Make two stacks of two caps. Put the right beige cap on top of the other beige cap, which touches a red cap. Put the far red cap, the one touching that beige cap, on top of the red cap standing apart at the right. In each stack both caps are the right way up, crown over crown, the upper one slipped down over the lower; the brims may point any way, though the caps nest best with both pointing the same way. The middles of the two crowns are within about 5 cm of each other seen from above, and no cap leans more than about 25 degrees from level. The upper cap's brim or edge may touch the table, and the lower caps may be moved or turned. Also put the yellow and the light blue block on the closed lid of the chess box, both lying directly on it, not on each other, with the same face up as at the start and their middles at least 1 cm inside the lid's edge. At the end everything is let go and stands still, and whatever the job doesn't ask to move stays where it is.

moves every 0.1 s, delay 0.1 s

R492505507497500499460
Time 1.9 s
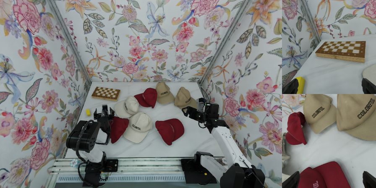C550 R582682360475565572589545491094 L430692377471510595593524526094

R485510514495499498460
R478513521493499497460
R479507528495501496460
R480499533498502495460
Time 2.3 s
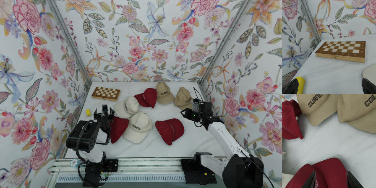C550 R575690362474574562590542488026 L430692377471510595593524526094

R480498535499502495474
R480500534499502496492
R480502532498502496500
R479503532497502496500
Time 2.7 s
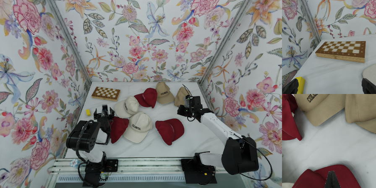C550 R568693370476580556592537487000 L430692377471510595593524526094

R478504532497502496500
R478506530496502496500
R478508527494502496500
R478510525493502495500
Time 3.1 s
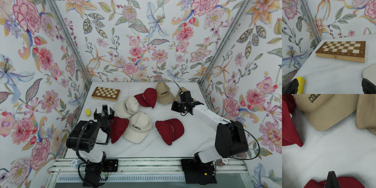C550 R560697379479584551593532485000 L430692377471510595593524526094

R477511525493501495500
R478512523492501495500
R479514521491501495500
R479514521491501495500
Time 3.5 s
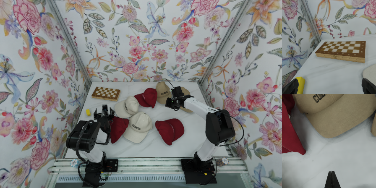C550 R553701388482588544595527483000 L430692377471510595593524526094

R478515520491501495500
R485511511493501496500
R487511509493501496500
R489510507493501496500
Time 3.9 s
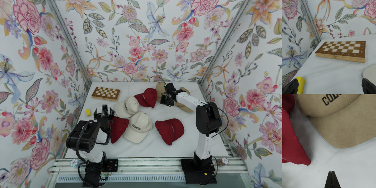C550 R547704393485591538595524481000 L430692377471510595593524526094

R487510512493500496500
R490509507494500496500
R493509503494500496500
R494508501495500496500
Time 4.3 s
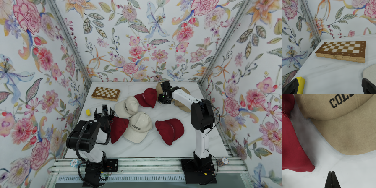C550 R543706397486593533596521481000 L430692377471510595593524526094

R494508503496500497500
R493508504496500497500
R494508503496500497500
R493508504496500497500
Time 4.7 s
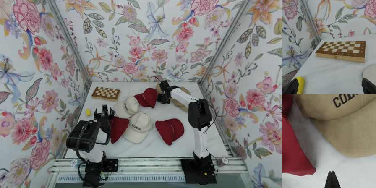C550 R541707399488594531596519480000 L430692377471510595593524526094

R493507503496500497500
R495507501497500497500
R497506499497500497500
R499505497498500497500
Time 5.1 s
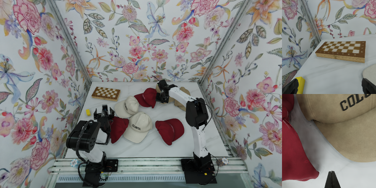C550 R540708400488595529596518480000 L430692377471510595593524526094

R500504499
R499504499
R499504499
R499504499
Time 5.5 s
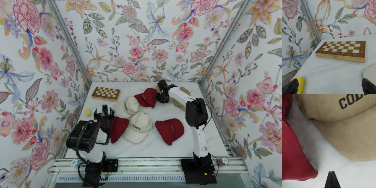C550 R540709400489595528597517480000 L430692377471510595593524526094

R499502500
hold
hold
hold
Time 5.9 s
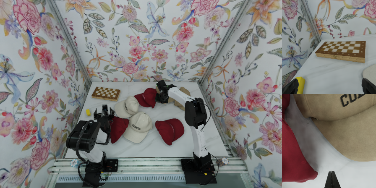C550 R540709400491596528597515480000 L430692377471510595593524526094

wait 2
R501507499507500498500
R501514498515499495500
R501521497519499494500
R498511504524498496500
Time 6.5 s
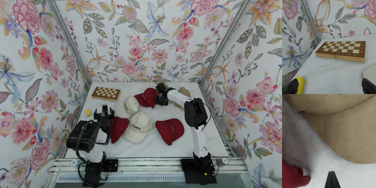C550 R541720394497596529598509481000 L430692377471510595593524526094

R499492522524500500500
R504491527517502501500
R510492528511503501500
R515494525507504501500
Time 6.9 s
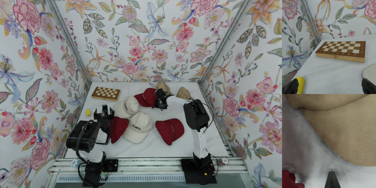C550 R540719398497590544598511483000 L430692377471510595593524526094

R524496523505505500500
R530497521504506500500
R532497518504507500500
R532497517504507500500
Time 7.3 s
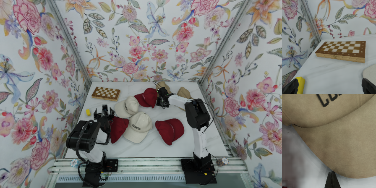C550 R547719403500589545596512476000 L430692377471510595593524526094

R532497517503507500500
R532498517503507500500
R532498518503507499500
R532498519503507499500
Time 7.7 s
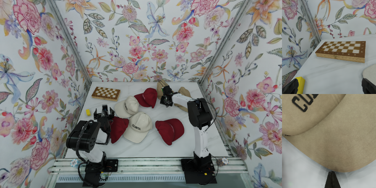C550 R556719406504589546594512469000 L430692377471510595593524526094

R528497518503506499500
R526497516502504499500
R516486510
R507476504
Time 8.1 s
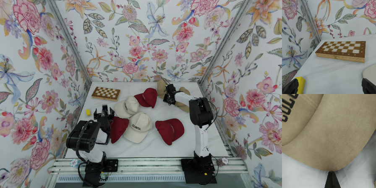C550 R563718411506588547592513464000 L430692377471510595593524526094

R498462498
R494451495
R495456495
R496463496503500500500
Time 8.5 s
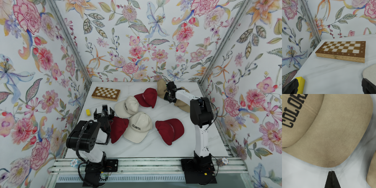C550 R562712411507589545593511464000 L430692377471510595593524526094

R500474497503501501500
R503483498
R502483500503501501500
R502483501504501501500
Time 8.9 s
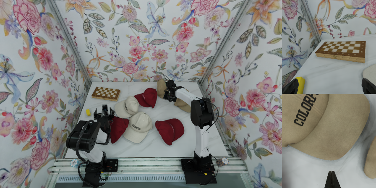C550 R561709409507589544593510464000 L430692377471510595593524526094

R502483502504500501500
R502486502504500501500
R502494501
R501502500
